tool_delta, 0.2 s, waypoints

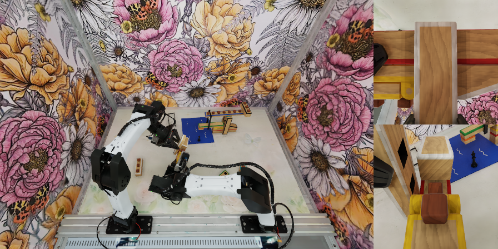R -33 717 361, 5 41 91, 93 31 -18, 31. L -35 648 416, 67 73 -15, 26 -4 96, 31. Camera 866, 1 77 64, 100 -1 0

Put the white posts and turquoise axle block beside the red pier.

R506471486507498517469 L474495508503486501469
